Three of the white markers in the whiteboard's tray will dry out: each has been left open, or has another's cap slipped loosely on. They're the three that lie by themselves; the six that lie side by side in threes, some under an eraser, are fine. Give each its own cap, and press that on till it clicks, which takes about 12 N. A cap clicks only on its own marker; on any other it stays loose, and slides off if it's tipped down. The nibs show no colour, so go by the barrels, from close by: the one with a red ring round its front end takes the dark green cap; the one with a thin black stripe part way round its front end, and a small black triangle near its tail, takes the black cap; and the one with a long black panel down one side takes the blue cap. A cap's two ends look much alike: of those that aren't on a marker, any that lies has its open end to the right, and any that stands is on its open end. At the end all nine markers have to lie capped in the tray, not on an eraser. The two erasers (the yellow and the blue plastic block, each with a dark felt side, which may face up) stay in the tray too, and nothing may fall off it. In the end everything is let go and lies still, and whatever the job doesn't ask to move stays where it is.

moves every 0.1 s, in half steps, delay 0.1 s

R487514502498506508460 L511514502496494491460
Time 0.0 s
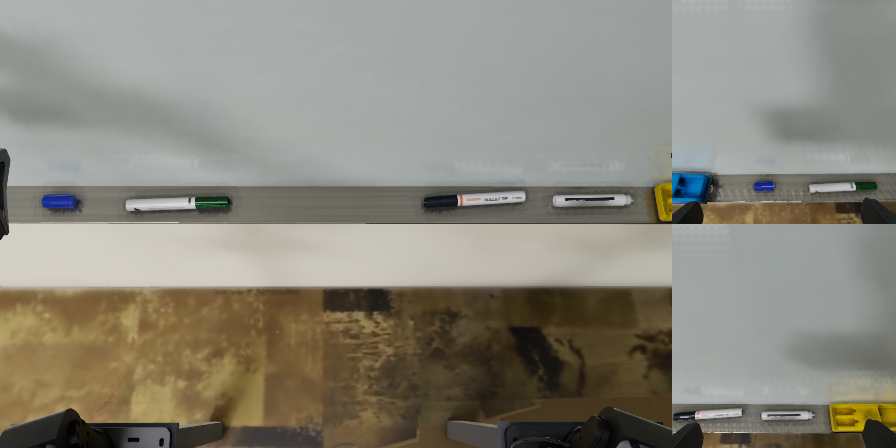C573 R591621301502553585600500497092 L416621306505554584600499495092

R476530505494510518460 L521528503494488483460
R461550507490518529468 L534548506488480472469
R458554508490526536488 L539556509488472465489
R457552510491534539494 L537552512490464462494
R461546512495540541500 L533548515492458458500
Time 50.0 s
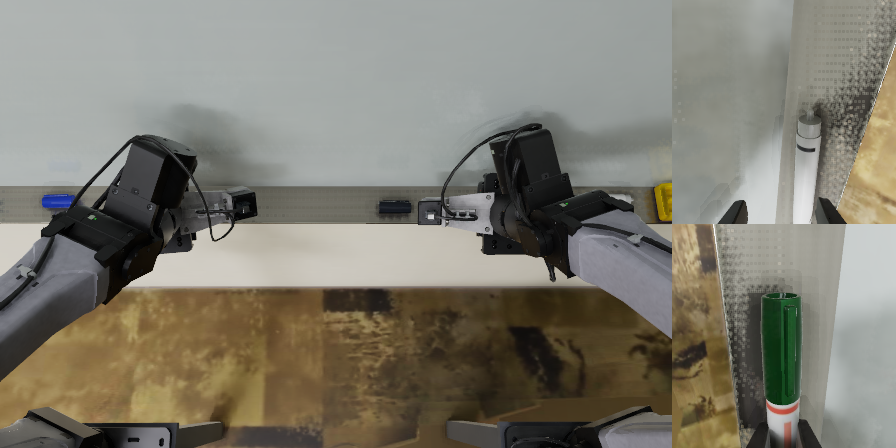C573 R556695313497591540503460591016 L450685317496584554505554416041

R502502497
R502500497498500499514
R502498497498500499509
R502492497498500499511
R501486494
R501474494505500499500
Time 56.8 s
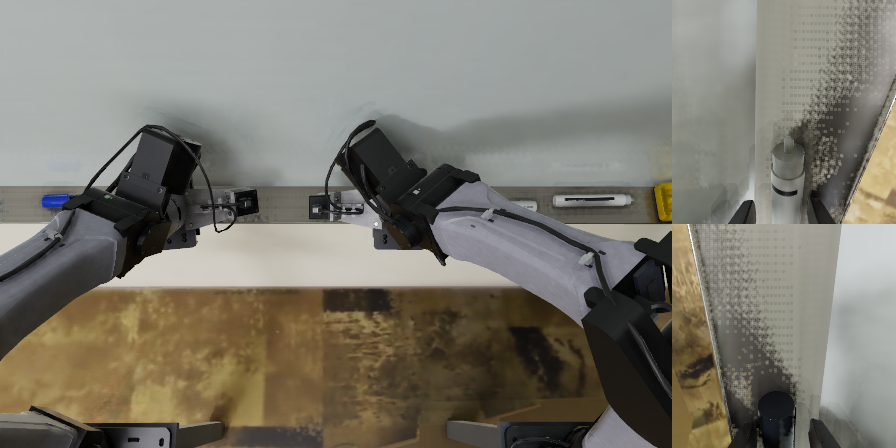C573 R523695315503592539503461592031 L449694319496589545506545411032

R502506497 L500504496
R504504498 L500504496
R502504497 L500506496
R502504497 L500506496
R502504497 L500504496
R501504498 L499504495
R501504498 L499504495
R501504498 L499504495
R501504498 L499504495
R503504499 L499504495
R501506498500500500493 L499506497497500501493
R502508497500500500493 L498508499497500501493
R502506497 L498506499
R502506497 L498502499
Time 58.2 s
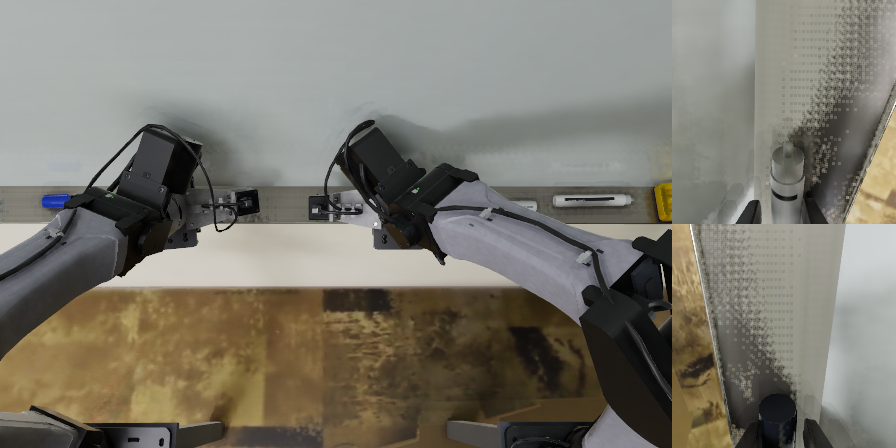C573 R523695315503592538503462592025 L450694319497590544506544411025

R502506497500500500475 L498500499499500502475
R502506497500500500475 L497502498499500502475
R502504497500500500482 L497498498499500502485
R502504497500500500483 L497498498499500502485
R502504497500500500483 L497498498499500502485
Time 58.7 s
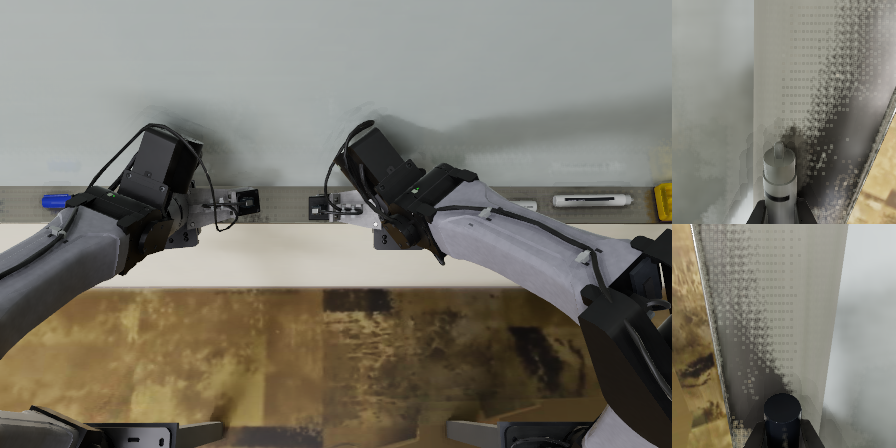C573 R523695315503592538503462592018 L450695319497590544505544410016

R502504497 L497498498
R502504497 L497498498
R502504497 L497498498
R502504497 L497498498
R502504497 L497498498
R502504497
R502502497
R502504497
R502504497
R502504497 L498482496506500501490
R502502497 L498468492512500500490
R502482497504500500490 L503444483516500500490
R501462494512500500490 L509424477520500498490
R496442486523500500490 L517412471519502499490
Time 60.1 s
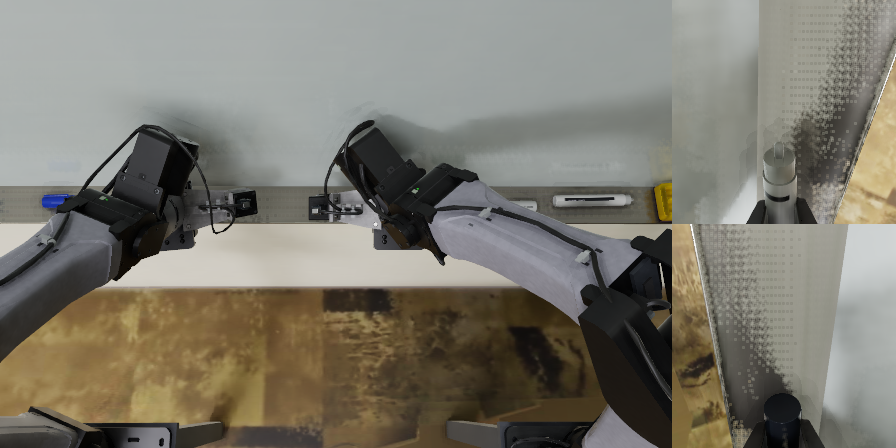C573 R523695315503592538503462592018 L450689318497588547505547412016

R491420483533502499490 L524410463512502500490
R477408489546502501490 L527412465506500501490
R465398505555506504490 L531404474503500499490
R472410516554508506490 L526416483
R472410523556512507490 L523418484498498499490
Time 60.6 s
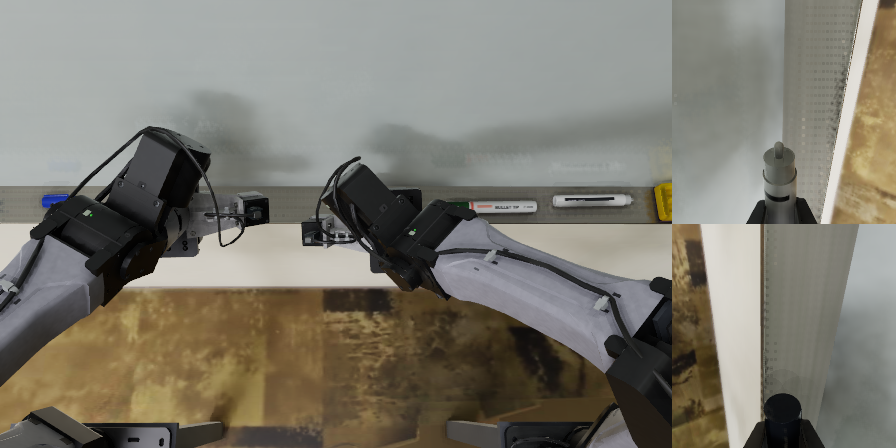C573 R520689309505586552497449586018 L457672313500587550499550413016

R472406528559512509490 L523418481495498501490
R470404527557510510490 L522424485496498500490
R467394525564510514490 L528428491488498500490
R463386524568512514490 L530440492477500503490
R459380522574512516490 L538454499473500503490
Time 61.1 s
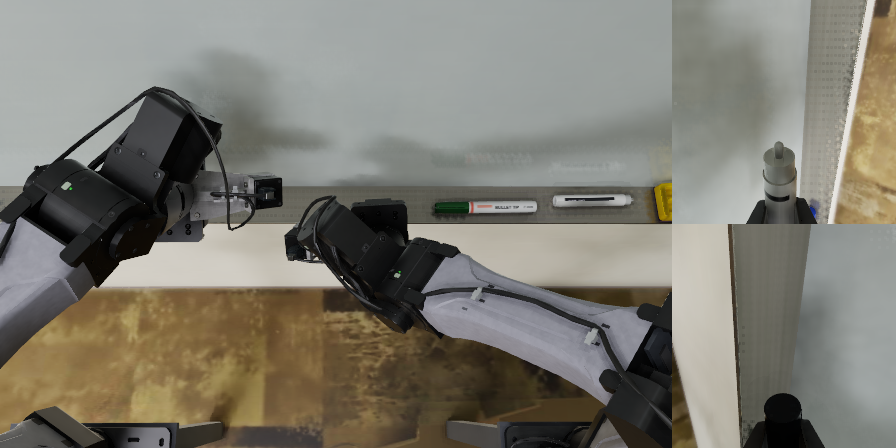C573 R516685309507573568495432573018 L461658313500588547497547412016

R456374523576510517490 L540466498472500500490
R460374521579512516490 L532498489474500501490
R463372520579512516490 L530516485478498499490
R460372516579512516490 L520518482485498498490
R461378515577512515490 L518508485492498498490
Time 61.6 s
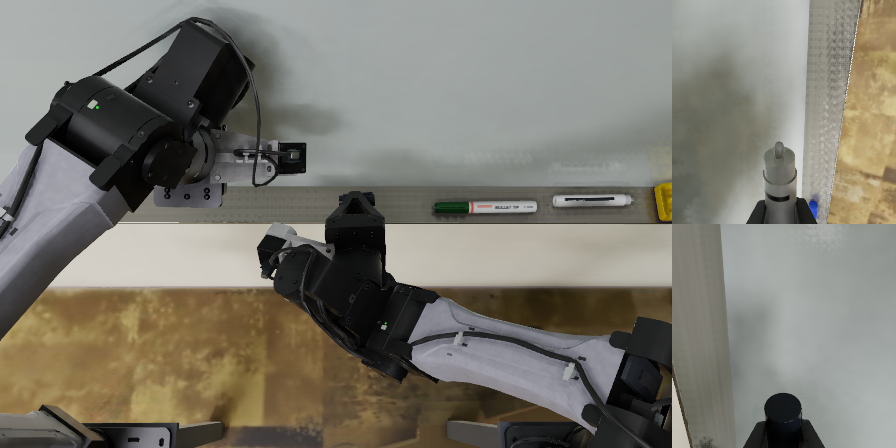C573 R508673310504543590495410544018 L467653316499594535495535407016

R464386509574512513490 L516498493499498495490
R469388505570512515490 L516496496501498494490
R480394502555512521490 L515496497501498494490
R483400502544512523490 L515496497501498494490
R484408500535512523490 L513496498
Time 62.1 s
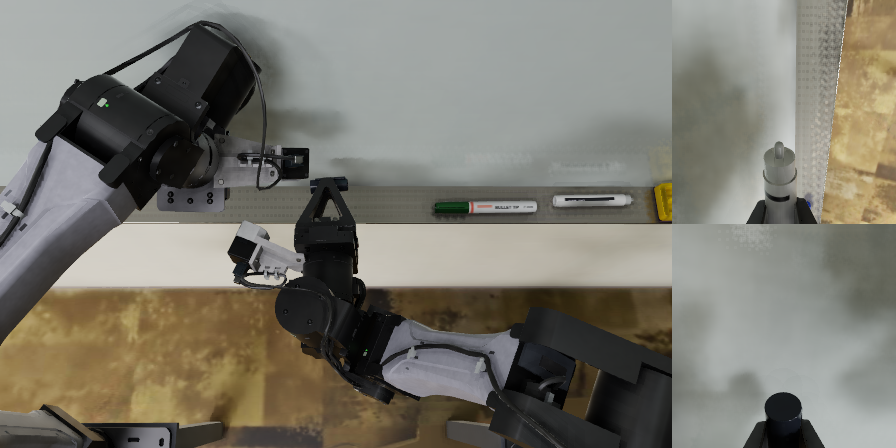C573 R500665312503511599492401511018 L467654314498594533495533406016

R480424498527510521490 L509496501
R478430499523508520490 L506496501
R479434500517506522490 L503496502
R479442500513506521490 L502496501
R479450500509506519490 L501496503
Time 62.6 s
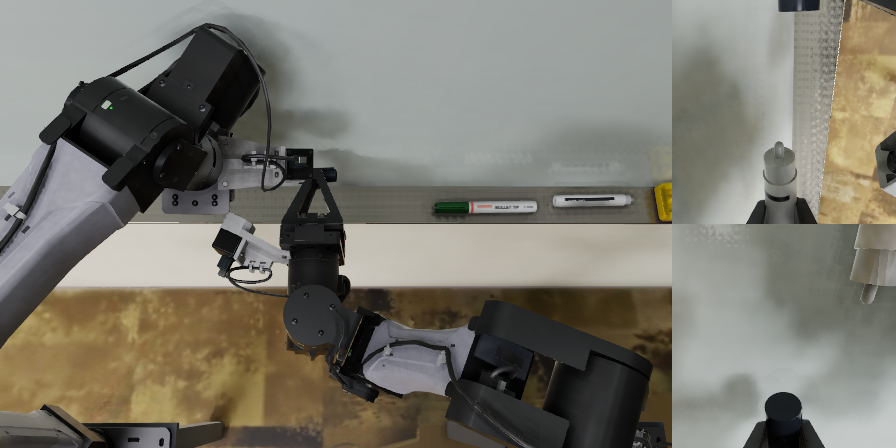C573 R497660313505500600493400500018 L469654314499595532496532405016

R478458499508504518490
R481462496508504518490
R489464496507504516490
R491464495507504516490
R493462496507504516490
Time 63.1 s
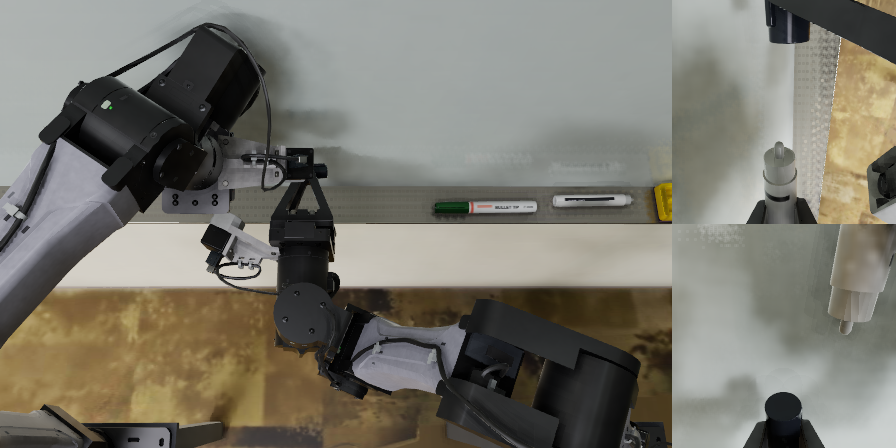C573 R494659314505499600494400499018 L469654314500595533496533406016

R493462496506504517490
R493462496506504517490
R496466495507504516490
R500476496505502512490
R501484498502502508490
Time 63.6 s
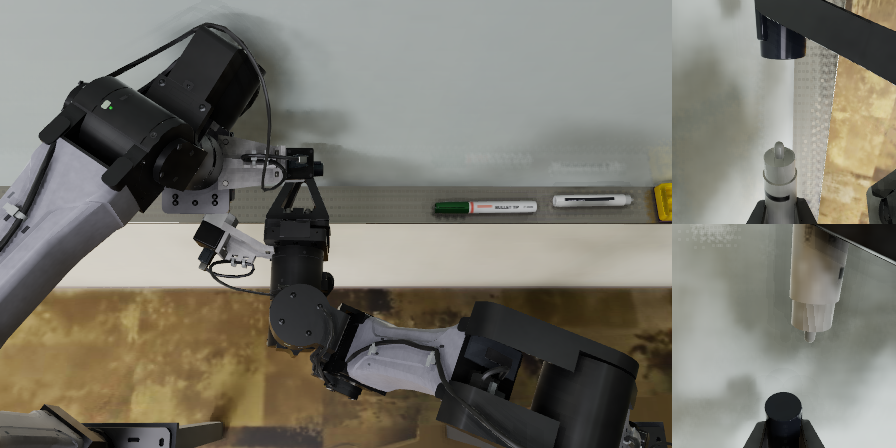C573 R493656314507497600499400497018 L469654314500595533496533406016

R501490498
R500490500
R500492500
R500494500
R500494500
R500494500
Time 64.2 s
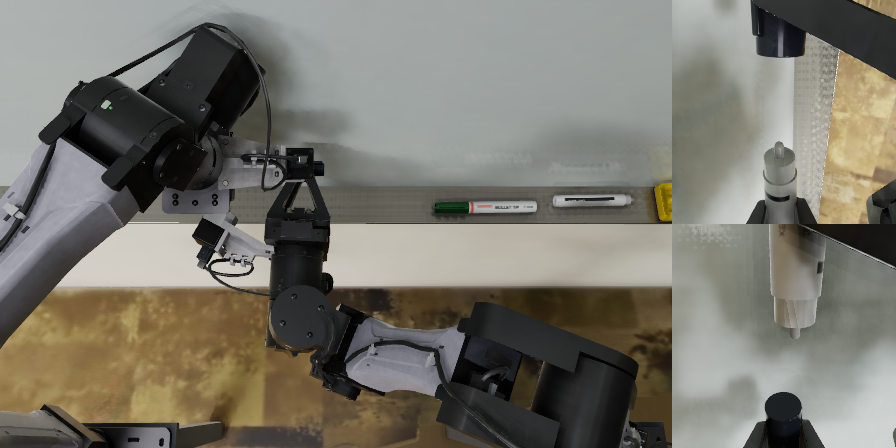C573 R493655313508497600501400497018 L469654314500595533496533406016

R500494500
R500494500
R500494500
hold
hold
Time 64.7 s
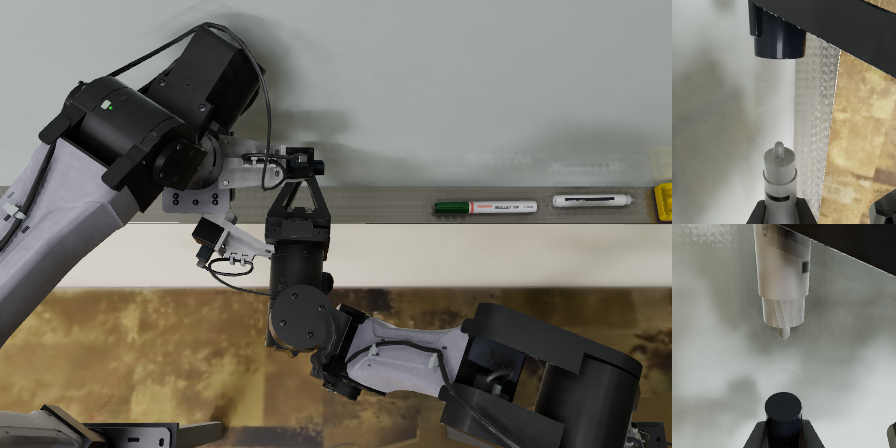C573 R494654313508497600502400496018 L469654314500594533496533406016

hold
hold
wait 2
R500504500501502503490
R499506502500504507490
R499508502500504507490
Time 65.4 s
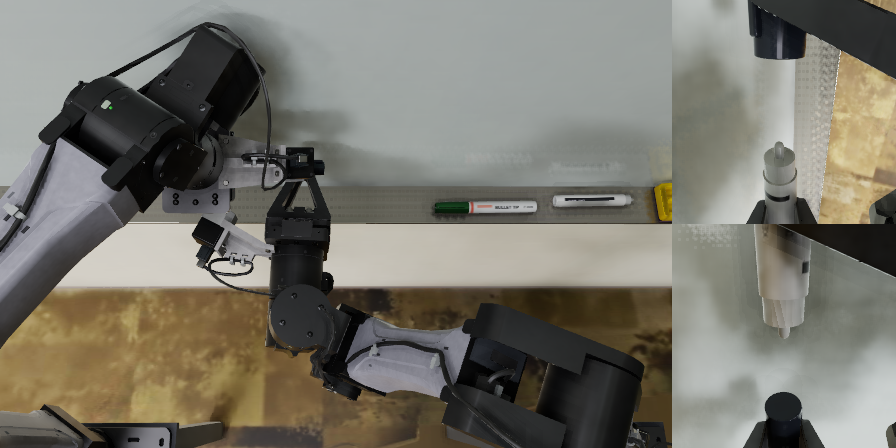C573 R493654313508497600502400496018 L469654314500594533496533406016

R497508501501504505490
R498512499
R498514499
R491514499500496500490
R483514502501490498490
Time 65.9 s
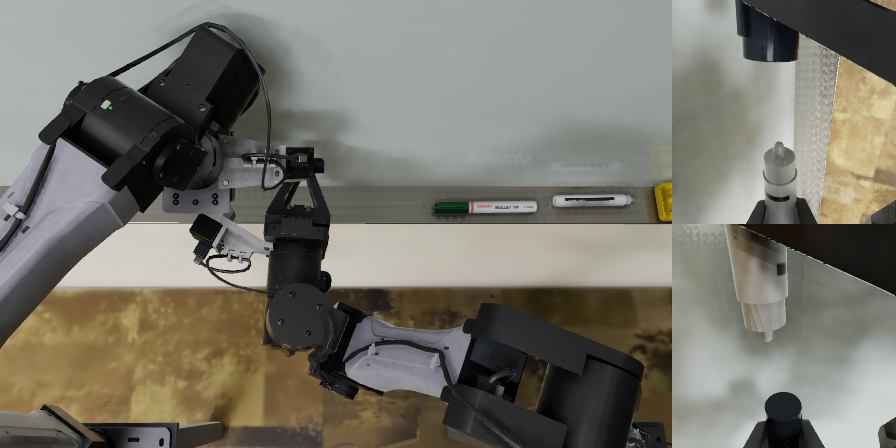C573 R494653314509496599505400496018 L469654314500594533496533406016

R476512502501486498490
R469512501501482498490
R467512501501480498490
R468512500502480497490
R472514500500484496490
R476514502500486496490
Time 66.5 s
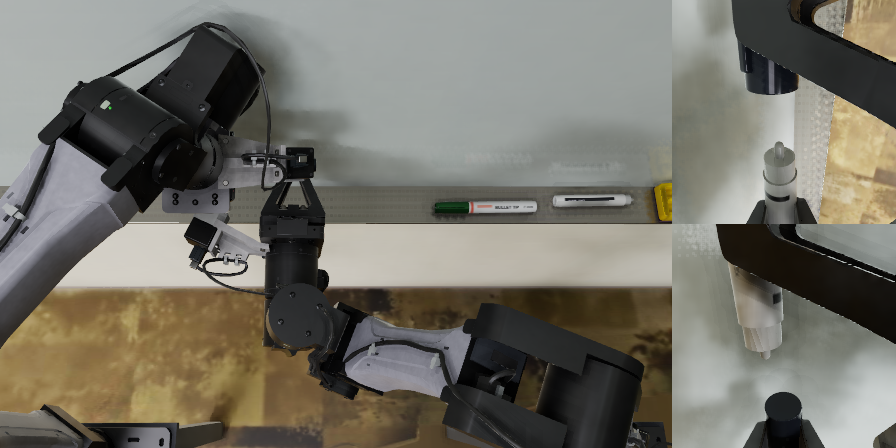C573 R491652314503495600506400495018 L469654314500594533496533406016

R477514500500486496490
R474516501500486496490
R474516501499484497490
R471514502499484497490
R465514500500484496490
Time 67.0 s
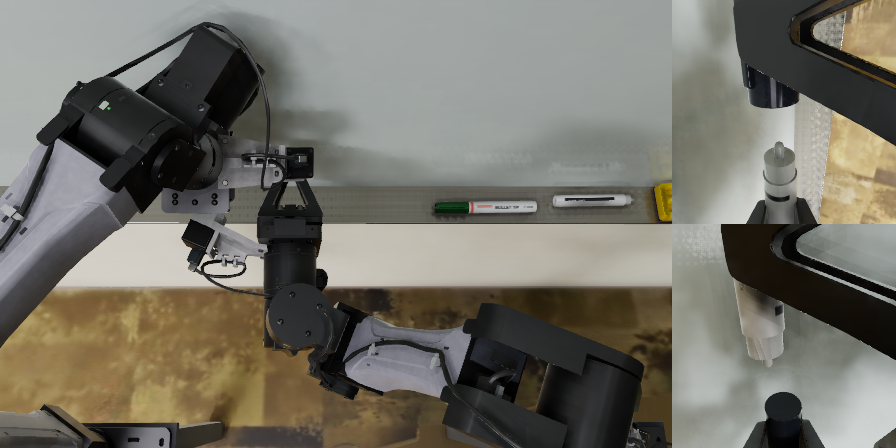C573 R490652314501495600506400495018 L469653314500594533496533406016

R462512498500484496490
R459510499501484498490
R454510499501486498490 L500504500
R451510497501486498490 L500506500
R452508495503486499490 L500508500
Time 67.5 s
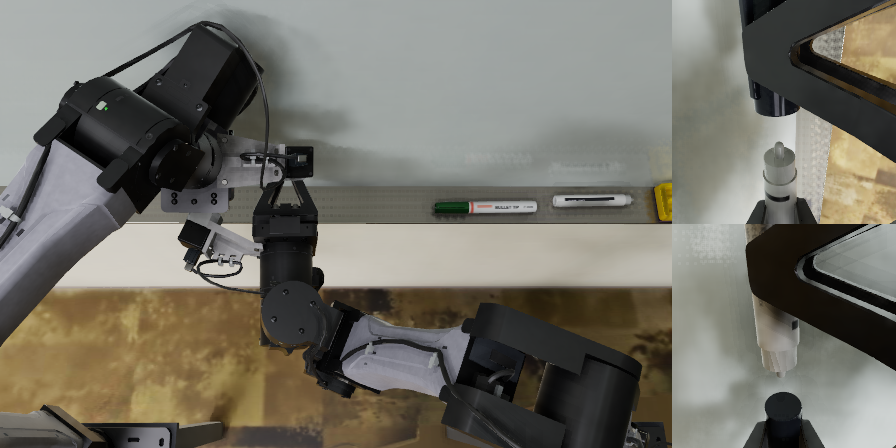C573 R488653314500496600505400496018 L469653314501594534496534406016

R457510494503488499490 L498508499
R456510493502488501490 L499508497
R457508494502492497490 L502508497
R462508494501498494490 L505508496
R462508494501502491490 L505508496
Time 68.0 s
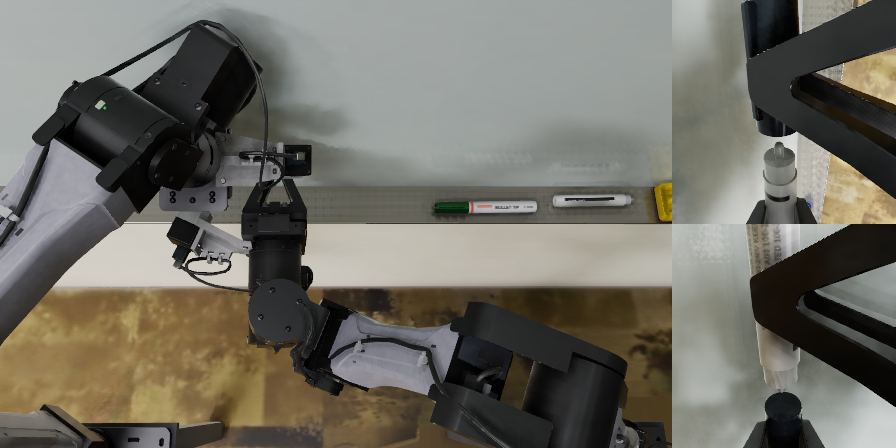C573 R486653315503496600504400496018 L468652315499594535497535406016

R465508496501504491490 L506508494
R473510496501502494490 L509506496497502498490
R475510495502496497490 L513506498498502496490
R480510495 L512506500
R483510497 L509504501
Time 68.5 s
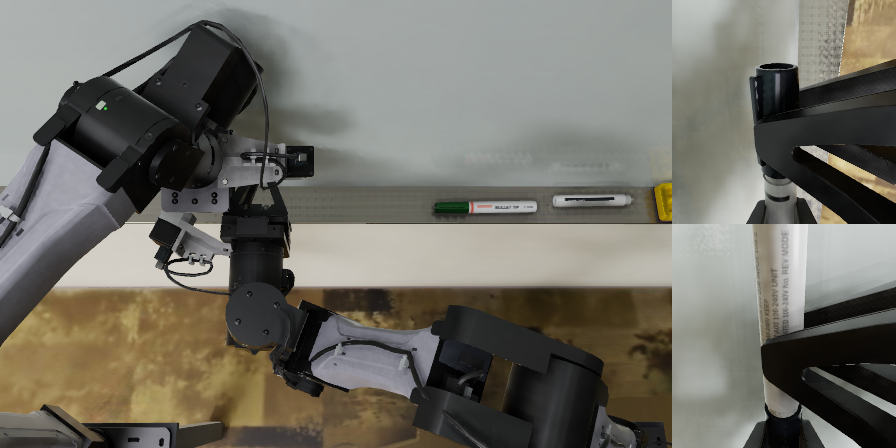C573 R482652314504496600500400496018 L469653314501594534497534406016

R483510497 L508504502
R483510497 L506504501
R483510497 L506504501
R483510497 L506504501
R485510498 L506504501
R488508497 L506504501
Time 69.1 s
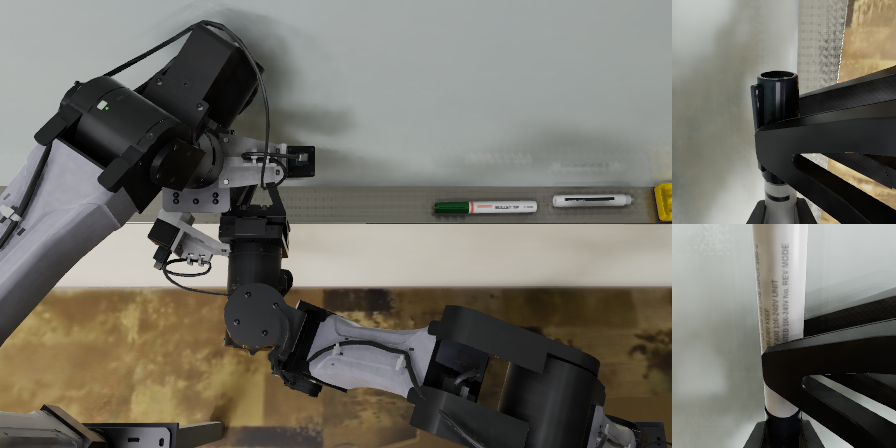C573 R481653314505496600501400496018 L469653314501594533496533406016

R488504497 L506500501
R489502496 L507498500
R490500497 L506498501
R490500497 L507498500
R490500497 L506498501
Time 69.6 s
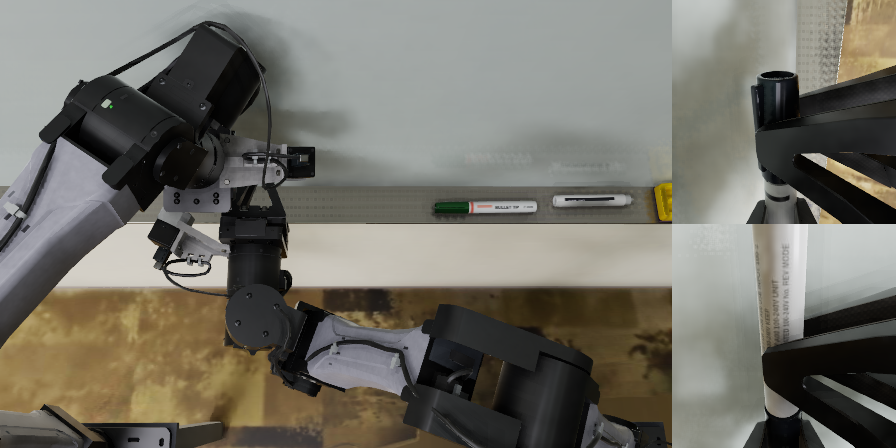C573 R481653314505495600501400495018 L469654314501594533496533406016

R490500497 L506498501
R490500497 L506498501
R490500497 L506498501
R490500497 L506498501
R490502497 L506498501
R492500498 L506498501
R466498487502482497490 L536490502502506485490
R440494476502468497490 L567482504504512473490
R436494474502466497490 L571482505504514470490
R412492465505454496490 L598474506505520459490
R387490455506442494490 L629468508508526447490
R384488453506440494490 L634466509509526445490
R388488453506442497490 L629466508508526447490
R390488454505442496490 L628466510508526447490
R390488454505442496490 L628466510508526447490
R390488454505442496490 L629466508508526447490
R412492465505454496490 L602472508506520457490
R435494473504466498490 L575478507506516469490
R435494473504466498490 L576478505506516469490
R452496479502474497490 L555482504504512477490
R467498485501482498490 L539486504503508483490
R478500490501488498490 L526490503502506489490
R478500490501488498490 L526490503503506490490
R486500492501492498490 L515492502501504494490
R493500496501496498490 L508494502502502497490
R499502497498500499490 L502494501501502498490
R504502500498502499490 L496496500501500503490
R511502502498504499490 L490498501
R514504504498508499490 L484498500500498507490
R520504505498510499490 L478500499499496509490
R522504506498510499490 L475502499499496509490
R522504506498510499490 L475500499501496510490
R522504506498510499490 L475500499499496509490
R522504506498510499490 L475500499499496509490
R522504506498510499490 L475500499501496510490
R522504506498510499490 L475500499499496509490
R520504505498510499490 L475500499499496509490
R520504505498510499490 L478500499499496509490
R520504505498510499490 L478500499499496509490
R520504505497510501490 L478502499499496509490
R518504506497508501490 L480502498499498509490
R516504505498508499490 L482500499500498507490
R517504503498508499490 L485500498500498507490
R513504501498508499490 L485500498500498507490
R513504501498506499490 L485500498500498507490
R513504501498506499490 L485500498500498507490
R511504502498506499490 L485500498500498507490
R511504502498506499490 L485500498500498507490
R511504502 L485500498499498506490
R511504502 L487500499499498506490
R511504502498506499524 L487500499499498506490
R511502502498506499524 L487500499
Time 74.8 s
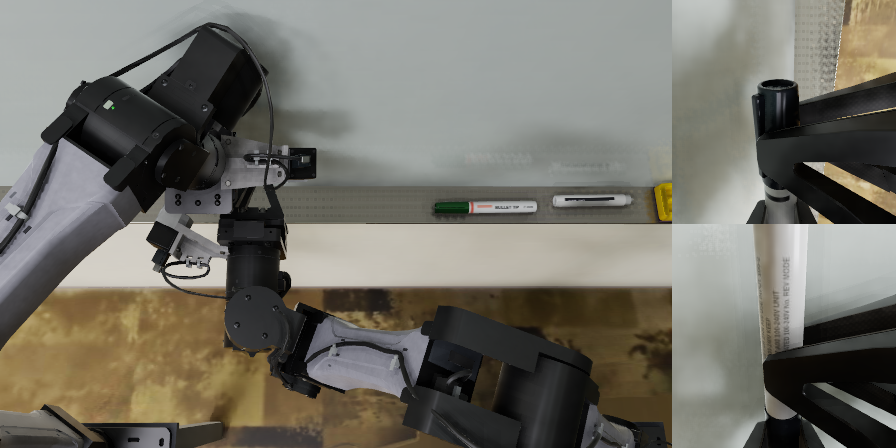C573 R481653314504495600501400495020 L469654314500595533496533405016

R511502502498504499519 L489500498
R489498503502492501500 L516500500501504491490
R480494502503488499500 L531500502499506486490
R478492501502488501500 L533500503500506484490
R479492488502488501500 L529500503501506487490
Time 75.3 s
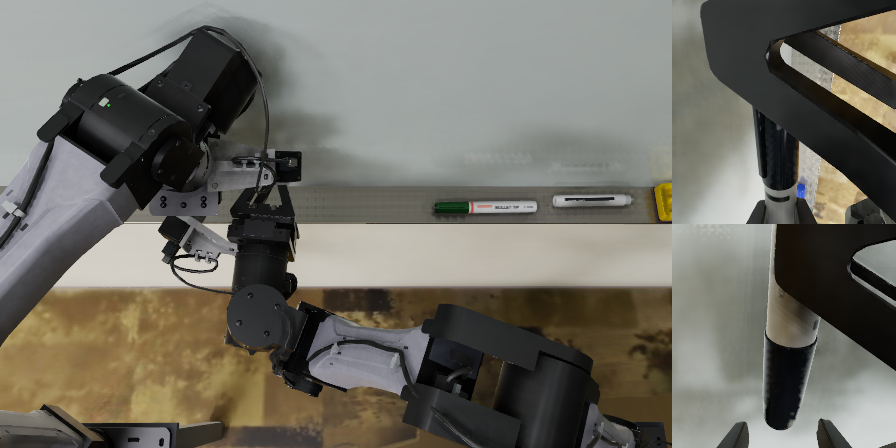C573 R485655314512497599500400497041 L464654313491594532496532405016

R479494476502488501500 L526500503501504487490
R481494449503490502500 L520498505502502489490
R481494426503492502500 L514498504501502494490
R512496435496494507500 L508498502
R551500460487500511500
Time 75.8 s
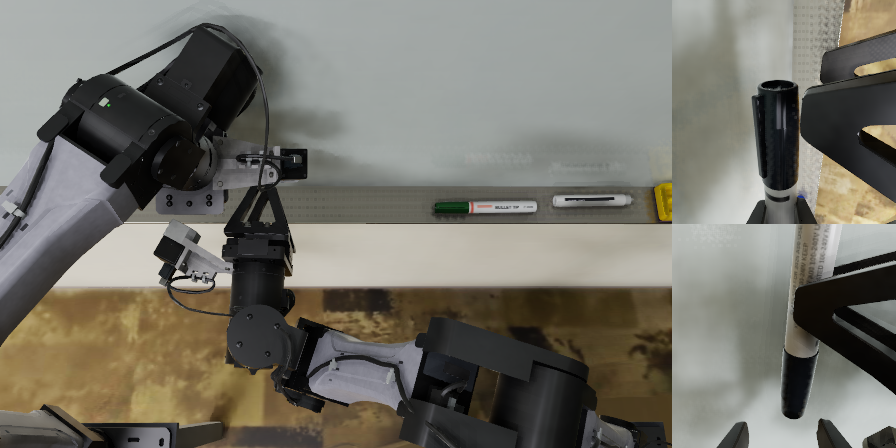C573 R482656308506497600497400497041 L466654313496595532497532405016

R587502486480504514500
R596496498477506519500
R592510501476506518500
R587532498472502512500 L497518501507500500490
R585544494470500508500 L494534503513502498490
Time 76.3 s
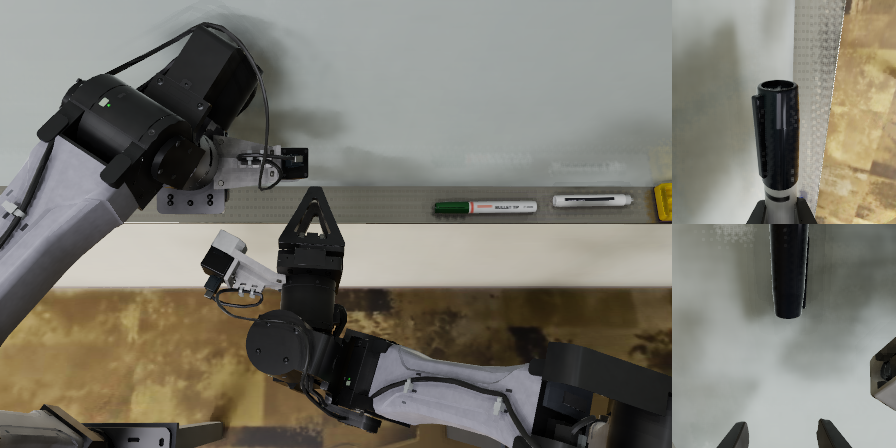C573 R498655304508509599505400508041 L467654314497595532497532405016

R586544492468498507500 L488548500518502497490
R587538493469500510500 L485554505525502496490
R587532493471500511500 L489554515534502494490
R586532492471500511500 L490558522538502494490
R584532491471500511500 L491560527534502494490
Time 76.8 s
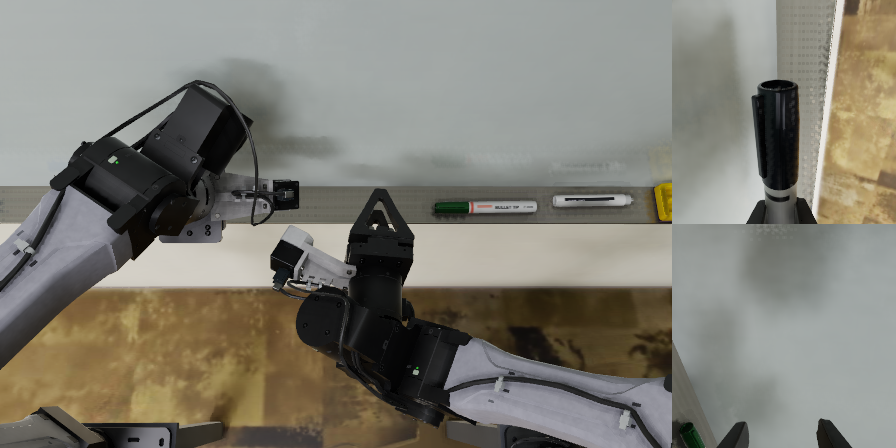C573 R516661304509527596509404526041 L464668311498593538497538407016

R582532490471500511500 L492558530527504493490
R579530491472500509500 L493554533524504491490
R580530489470500508500 L492548534518502492490
R580530489470498508500 L490542533511500493490
R579530488470498508500 L493540533506500494490
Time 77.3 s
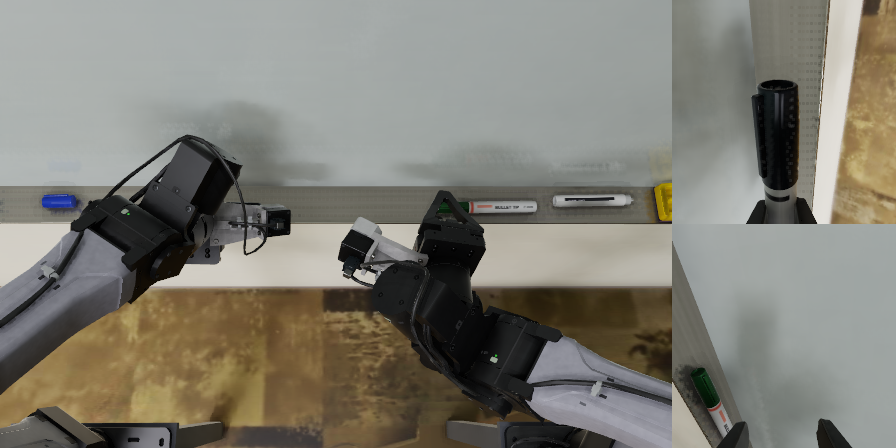C573 R537666304511545589517411543041 L461682313502588547496547412016

R577532487470498508500 L496544523499502497490
R573532487469496505500 L495546509494502499490
R573534487467494504500 L495540504491502499490
R573532487467492504500 L495538501490502501490
R570532487467490504500 L493538500490500501490
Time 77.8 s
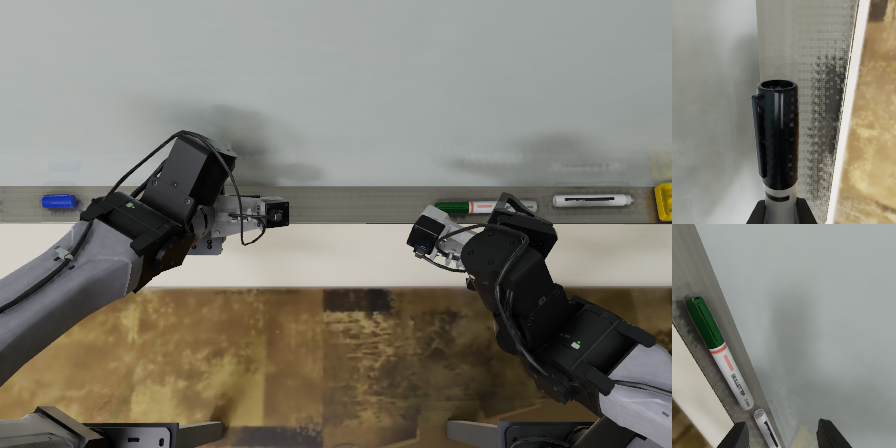C573 R555670303513558580525420554041 L461688316504589546497546411016

R565532484469488505500 L495536501490500501490
R562534485469486505500 L495530504490500501490
R560532484469486505500 L495526504493500500490
R559530486471486506500 L496522507493500500490
R555524488471484506500 L498512508
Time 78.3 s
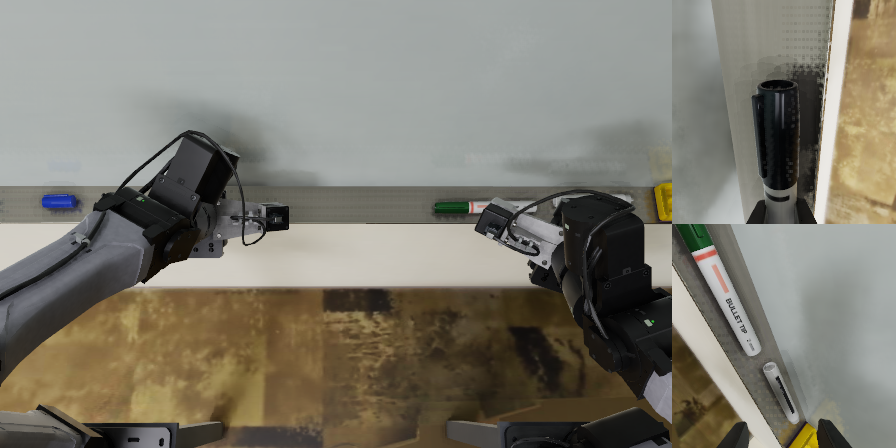C573 R574675302515573567531432566041 L461693315503592540496540408016

R554518495474484508500 L498508508
R524506502489520535500 L499502509
R498494508503556562500 L499502509
R480488511513588581500 L498502508
R483484513516610592500 L498504508
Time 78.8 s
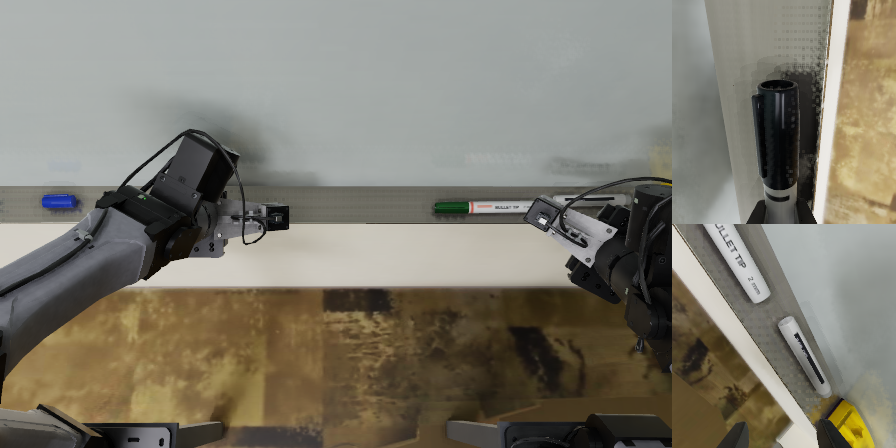C573 R585680299512582556553447566041 L461694315503592539496539408016

R486484515517624598500 L496504507
R488484516518630601500 L498502503
R489484515518634601500
R491484516519634602500
R491482516519636602500
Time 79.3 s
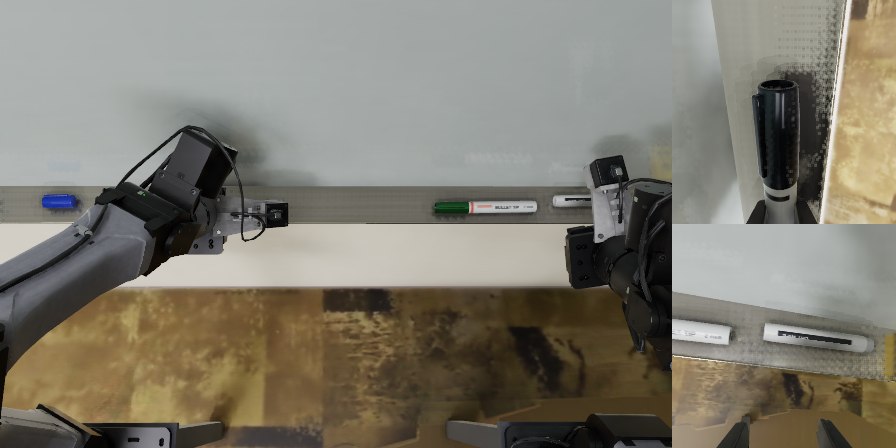C573 R584680299509583555599494492041 L461694316503592539496539408016

R493482517519636602500
R493482517519636602500
R493482517519636602500
R508484526516608579500
R525488536512580555500
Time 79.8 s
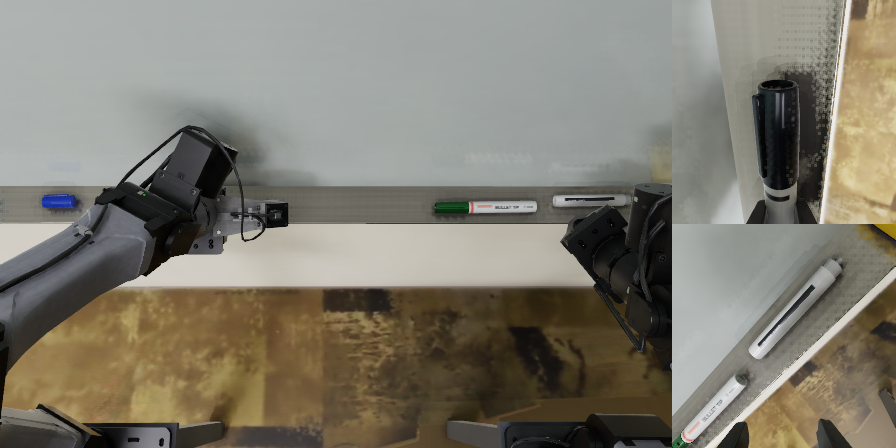C573 R583681299508583555551544426041 L461694316503592539496539408016

R546492548509564540500
R552488558511552532500
R539482555515536522500
R532480556516526516500
R526482555515520514500
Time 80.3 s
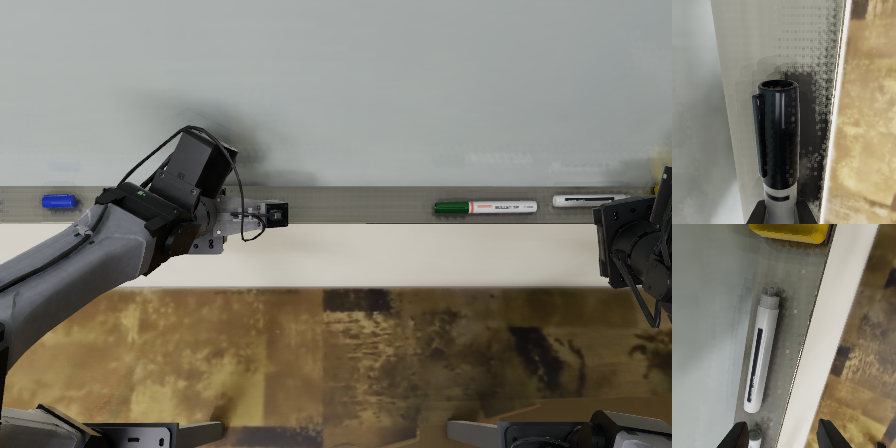C573 R592684302511586550516548414041 L461694316503592539496539408016

R526486555515520511500
R524484551514516508500
R518482545513512505500
R514482543514508504500
R510486543512504503500
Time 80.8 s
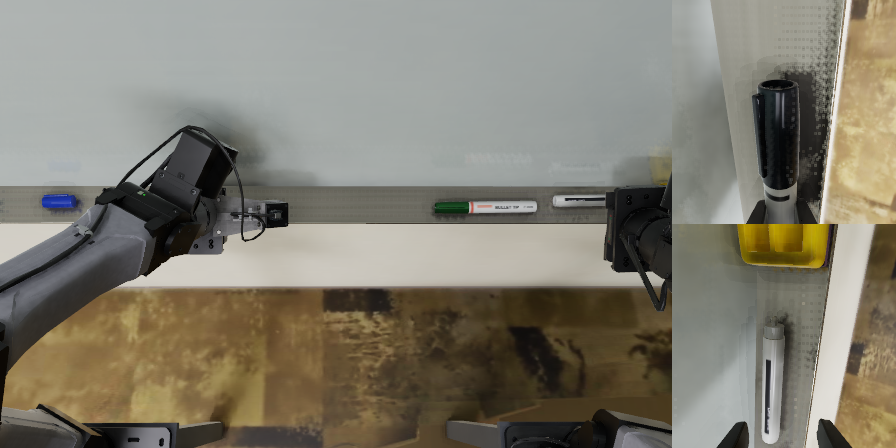C573 R596685307512585550503551414041 L461694316503592539496539408016

R509490540511502502500
R508492542511502502500
R510490543511502502500
R509486540512502500500
R507480536512500500500
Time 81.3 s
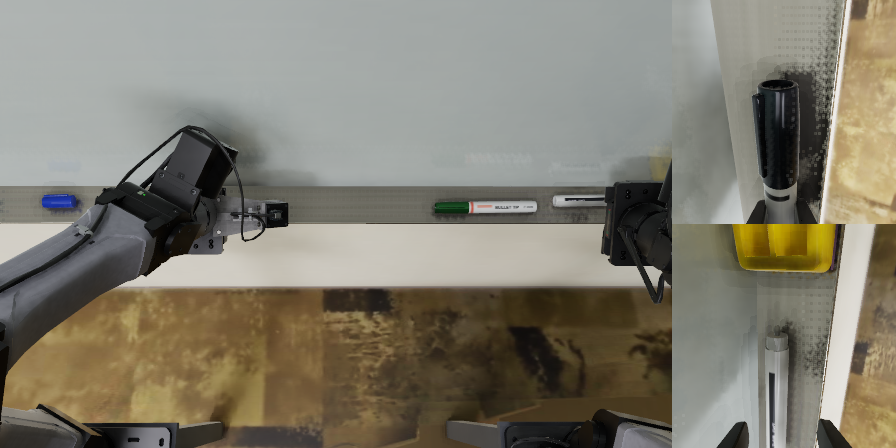C573 R597687309512586550500550414041 L461694316503592539496539408016

R505478531512500500500
R503480530510500499500
R504480528510500499500
R504480528510500499500
R504484525509498501500
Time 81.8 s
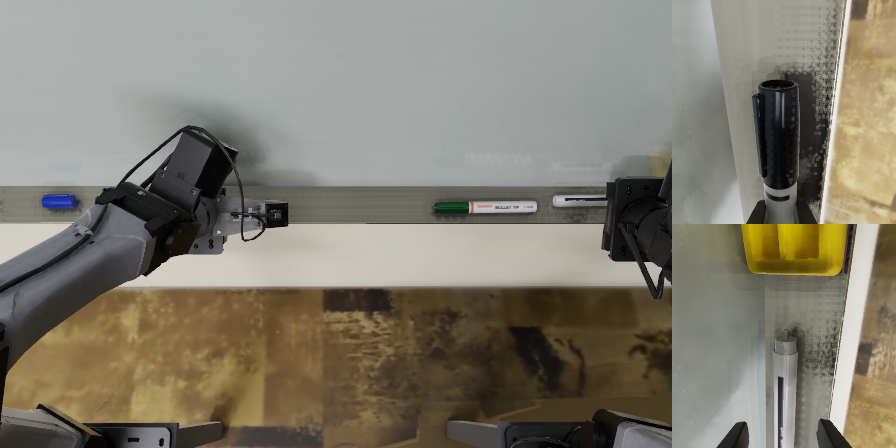C573 R597686310512585552500552415041 L461694316503592539496539408016

R501492514
R499498506
hold
hold
hold
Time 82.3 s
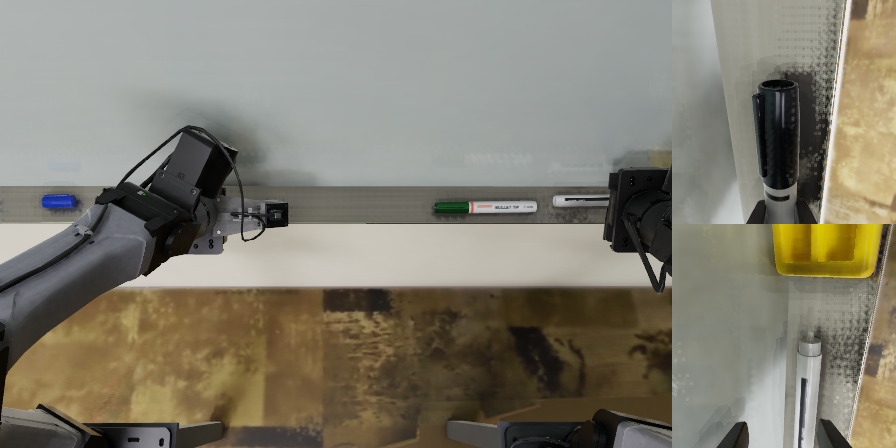C573 R597685313512583554500555416041 L461694316503592539496539408016

L500498500500500500514
L500496500500500500509
L500490500500500500511
L499486497
L499474497507500500500
L499464497514500499500
